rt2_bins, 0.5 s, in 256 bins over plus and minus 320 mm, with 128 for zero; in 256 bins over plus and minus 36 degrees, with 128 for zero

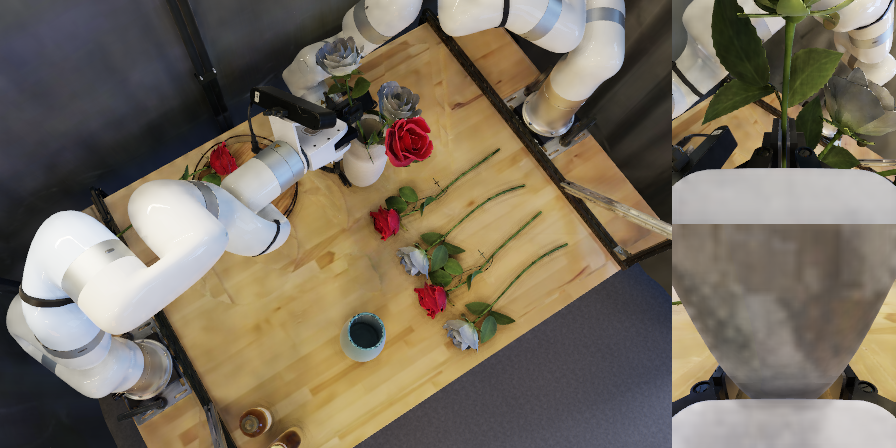R 106 -84 23, -96 -2 -27, -2 100 0, 76. L 147 -75 291, 20 -94 -26, -85 -30 43, 4. Camera -252 230 1258, 23 -15 -96, -55 -84 0

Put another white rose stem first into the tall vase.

0 128 128 128 128 128 128 65 128 128 125 128 128 128 255
